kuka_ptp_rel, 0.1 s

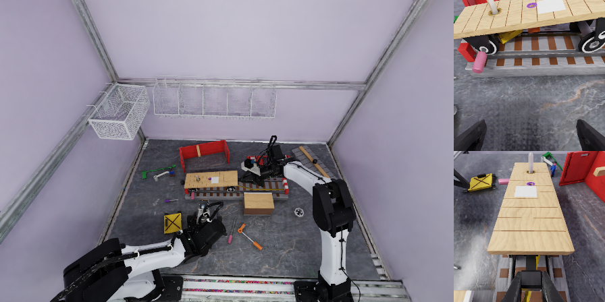R joints 18 124 92 -32 -55 -59, 414 -20 105, -2 86 -51, 100 1 -1, 20. L joints -56 76 24 1 -44 -39, 254 137 72, 83 1 -56, 1 -100 -1, 89. Camera -51 50 859, 64 1 -77, 3 -100 1

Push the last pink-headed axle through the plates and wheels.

R: PTP_REL {A1 0.01, A2 0.01, A3 -0.05, A4 0.06, A5 0.01, A6 0.01}
R: GRIP(0.0)
L: GRIP(90.0)
